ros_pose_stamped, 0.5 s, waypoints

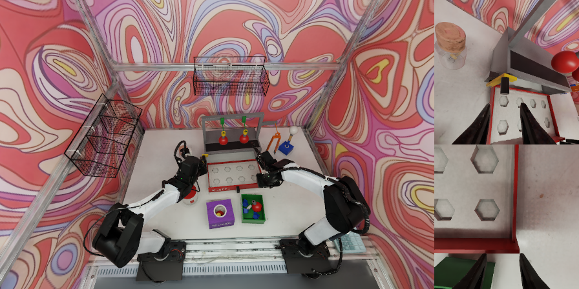R 285 -173 61, 24 2 -97, 8 -100 0, 42. L 356 145 158, 83 -23 -50, 7 -85 52, 40. Camera -140 69 891, 64 -1 -77, -2 -100 -1
right_pose: {position: {x: 0.2850, y: -0.1733, z: 0.0615}, orientation: {x: -0.992, y: -0.038, z: -0.123, w: 0.006}}
right_gripper: {position: 0.0417}
left_pose: {position: {x: 0.3558, y: 0.1449, z: 0.1577}, orientation: {x: 0.851, y: 0.158, z: 0.450, w: 0.219}}
left_gripper: {position: 0.0405}

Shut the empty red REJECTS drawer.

right_pose: {position: {x: 0.3458, y: -0.1710, z: 0.0429}, orientation: {x: -0.966, y: -0.045, z: -0.254, w: 0.005}}
right_gripper: {position: 0.0325}
left_pose: {position: {x: 0.3558, y: 0.1448, z: 0.1575}, orientation: {x: 0.851, y: 0.158, z: 0.450, w: 0.219}}
left_gripper: {position: 0.0416}
